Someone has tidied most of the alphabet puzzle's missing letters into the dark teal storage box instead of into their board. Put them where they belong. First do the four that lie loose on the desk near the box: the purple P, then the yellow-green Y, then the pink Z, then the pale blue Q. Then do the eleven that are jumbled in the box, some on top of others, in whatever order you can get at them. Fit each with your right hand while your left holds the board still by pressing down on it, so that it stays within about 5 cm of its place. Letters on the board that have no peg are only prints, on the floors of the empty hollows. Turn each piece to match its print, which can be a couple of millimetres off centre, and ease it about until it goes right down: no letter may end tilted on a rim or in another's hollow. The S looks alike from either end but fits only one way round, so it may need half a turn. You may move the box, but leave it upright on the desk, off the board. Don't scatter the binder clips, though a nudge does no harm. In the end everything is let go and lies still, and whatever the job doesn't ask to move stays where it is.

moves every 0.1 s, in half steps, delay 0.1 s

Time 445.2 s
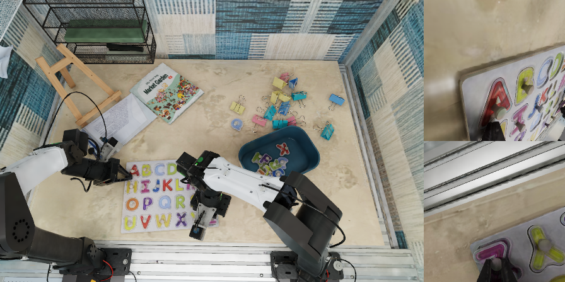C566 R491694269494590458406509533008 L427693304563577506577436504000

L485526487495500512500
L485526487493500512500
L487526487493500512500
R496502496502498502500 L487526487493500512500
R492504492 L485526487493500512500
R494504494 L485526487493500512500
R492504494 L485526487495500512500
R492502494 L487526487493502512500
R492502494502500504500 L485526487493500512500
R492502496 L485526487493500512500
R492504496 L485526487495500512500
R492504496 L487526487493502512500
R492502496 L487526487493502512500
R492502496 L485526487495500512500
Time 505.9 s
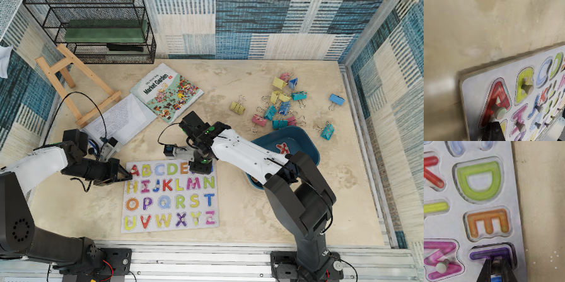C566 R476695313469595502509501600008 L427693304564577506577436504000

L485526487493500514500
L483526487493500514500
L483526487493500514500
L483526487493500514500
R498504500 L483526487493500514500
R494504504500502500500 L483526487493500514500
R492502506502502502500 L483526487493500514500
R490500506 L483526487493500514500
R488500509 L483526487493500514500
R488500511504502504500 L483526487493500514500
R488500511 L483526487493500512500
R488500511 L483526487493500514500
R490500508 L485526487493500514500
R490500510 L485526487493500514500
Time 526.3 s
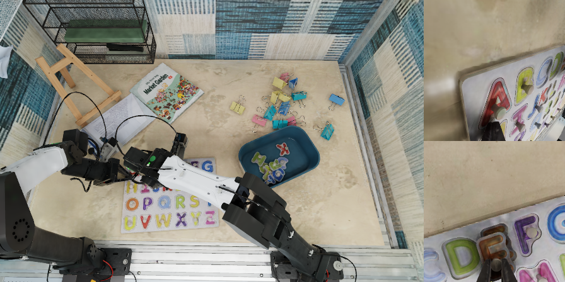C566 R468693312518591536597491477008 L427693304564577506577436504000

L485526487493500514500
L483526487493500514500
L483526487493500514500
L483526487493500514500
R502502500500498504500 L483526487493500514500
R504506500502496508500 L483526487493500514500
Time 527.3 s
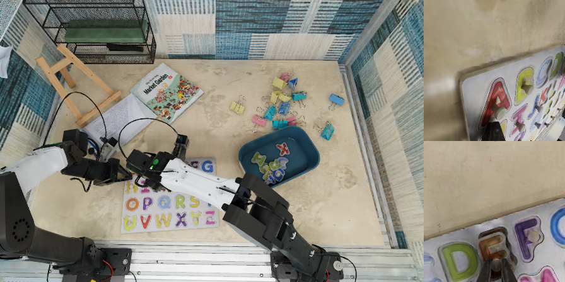C566 R469695312516591539597493476008 L427693304564577506577436504000

R498504496 L483526487493500514500
R498504496 L483526487493500514500
R498504496 L483526487493500514500
R500504496 L483526487493500514500
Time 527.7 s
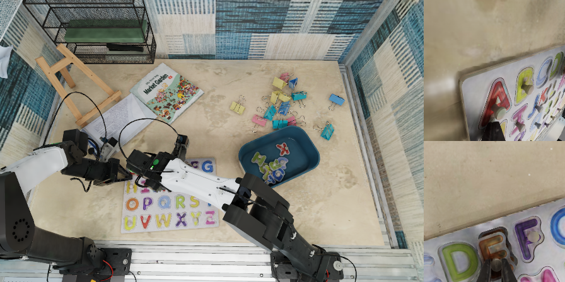C566 R469695312516591539597493476008 L427693304564577506577436504000

R500504496 L483526487493500514500
R500504494 L483526487493500514500
R500504496 L483526487493500514500
R498504496 L483526487493500514500
R498502496 L485526487493500514500
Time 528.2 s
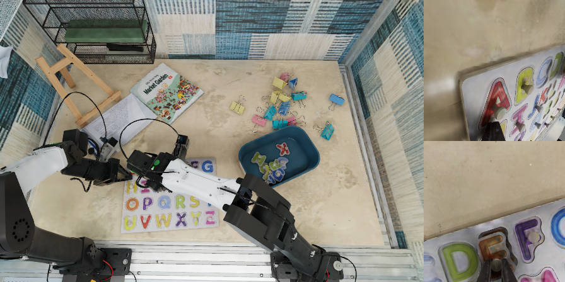C566 R469695312515590540597494477008 L427693304564577506577436504000

R498504496 L483526487493500514500
R500502496 L483526487493500514500
R500502496 L483526487493500514500
R500502496 L483526487493500514500
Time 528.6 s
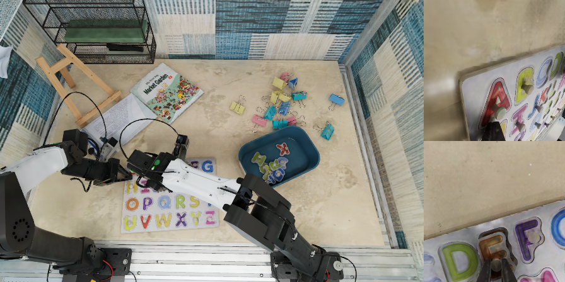C566 R469695312515591540597494477008 L427693304564577506577436504000

R498502496 L483526487493500514500
L483526487493500514500
R502504502 L483526487493500514500
R506506506500500498500 L483526487493500514500
R508508510 L483526487493500514500
R508508510 L485526487493500514500
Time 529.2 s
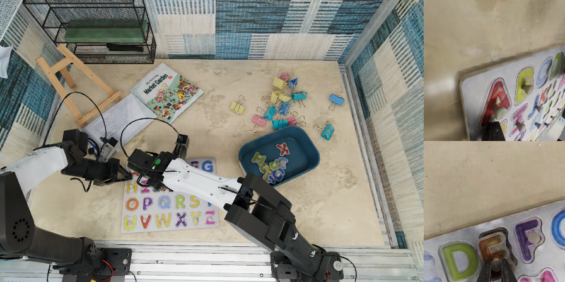C566 R469695312514591539597494478008 L427693304564577506577436504000

R510508510502502496500 L483526487493500514500
R510508510502504496500 L483526487493500514500
R510508510502504494500 L483526487493500514500
R510508510502504494500 L483526487493500514500
R508508510 L483526487493500514500
R508508510 L483526487493500514500
R508508508 L483526487493500514500
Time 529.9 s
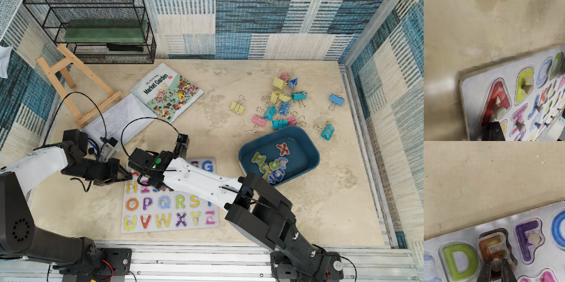C566 R469695313514591538597495478008 L427693304564577506577436504000

R506508506 L483526487493500514500
R506508504 L483526487493500514500
R506508504 L483526487493500514500
R506508504 L485526487493500514500
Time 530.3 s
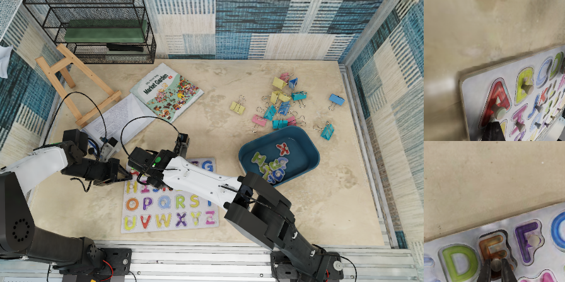C566 R469695313515591538597494478008 L427693304564577506577436504000

R506508504 L485526487493500514500
R506508504 L483526487493500514500
R506508504 L483526487493500514500
R506508504 L483526487493500514500
R506508504 L483526487493500514500
R506508504 L483526487493500514500
R504506500500506502500 L483526487493500514500
R502506496500510506500 L483526487493500514500
R502506496498500500500 L483526487493500514500
R502508498498488496500 L483526487493500514500
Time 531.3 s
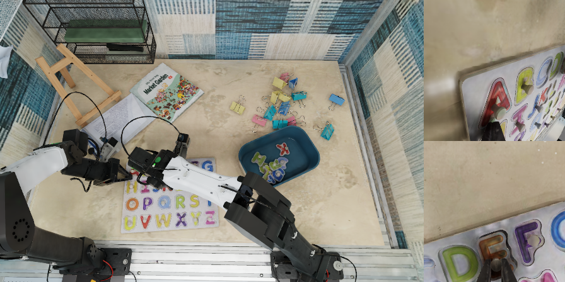C566 R469695313515591538597494476008 L427693304564577506577436504000

R506508502498498498500 L483526487493500514500
R508508506500508502500 L483526487493500514500
R510508506500506500500 L483526487493500514500
R510508508500500498500 L483526487493500514500
